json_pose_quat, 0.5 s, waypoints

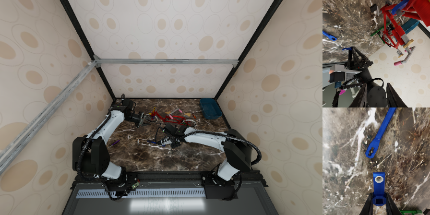R 230 -24 60, 23 12 -97, 93 25 25, 20. L 307 131 209, 8 -83 -55, 78 -30 56, 29. Camera -55 63 793, 65 -1 -76, -1 -100 1
{"right": {"position": [0.230, -0.024, 0.060], "rotation": [0.057, 0.601, 0.788, 0.117], "gripper": 0.020}, "left": {"position": [0.307, 0.131, 0.209], "rotation": [0.441, 0.787, 0.396, -0.173], "gripper": 0.029}}

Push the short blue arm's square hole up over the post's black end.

{"right": {"position": [0.258, 0.022, 0.094], "rotation": [0.064, 0.643, 0.690, 0.326], "gripper": 0.000}, "left": {"position": [0.309, 0.119, 0.205], "rotation": [0.355, 0.879, 0.286, -0.140]}}
